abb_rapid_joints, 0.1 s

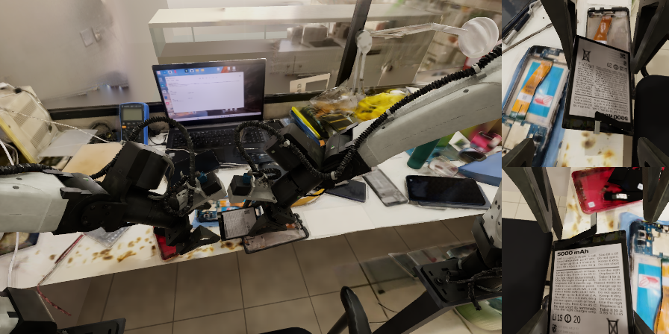R joints 61 108 64 -6 -21 -27, 171 40 60, -3 70 -72, 100 8 4, 59. L joints -47 74 30 -4 22 27, 174 126 72, 16 -71 -69, -98 -17 -6, 80. Camera -126 87 488, 74 -12 -67, -16 -99 0
T_ROB_R: MoveAbsJ [61.5,108.3,64.2,-5.9,-20.6,-26.8], vmax, fine, tool0;
T_ROB_R: g_MoveTo 58.8;
T_ROB_L: MoveAbsJ [-46.5,73.5,29.9,-4.2,21.7,27.0], vmax, fine, tool0;
T_ROB_L: g_MoveTo 80.3;

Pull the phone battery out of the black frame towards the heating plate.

T_ROB_R: MoveAbsJ [64.6,116.3,72.8,-8.7,-17.9,-21.5], vmax, fine, tool0;
T_ROB_R: g_MoveTo 48.7;
T_ROB_L: MoveAbsJ [-38.8,65.9,27.5,-19.1,28.8,36.3], vmax, fine, tool0;
T_ROB_L: g_MoveTo 79.6;
